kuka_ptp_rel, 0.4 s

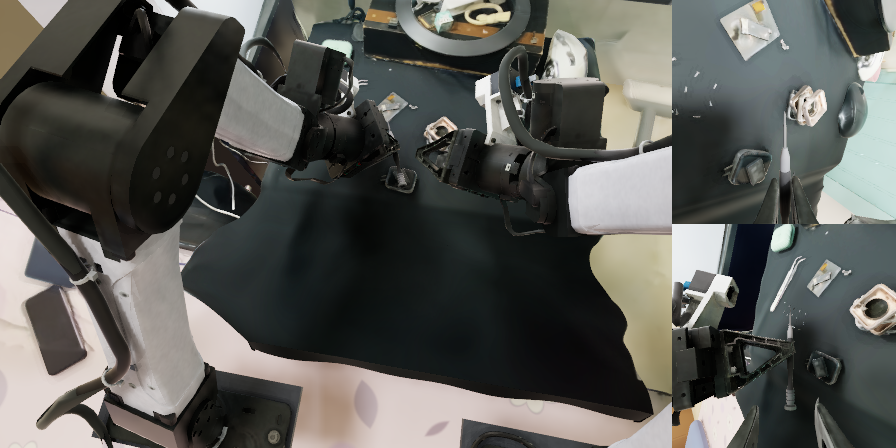R joints 12 112 41 21 -38 25, 363 -18 122, 38 71 -60, 19 -69 -70, 38. L joints -10 121 51 13 30 -45, 396 45 75, 39 -57 -73, 28 -68 68, 8. Camera 60 6 681, 32 15 -94, 18 -98 -9

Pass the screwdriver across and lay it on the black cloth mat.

R: PTP_REL {A1 0.13, A2 0.15, A3 -0.25, A4 0.75, A5 0.15, A6 0.05}
R: GRIP(38.4)
L: PTP_REL {A1 -0.01, A2 -0.24, A3 0.20, A4 -0.53, A5 -0.10, A6 0.29}
L: GRIP(2.0)
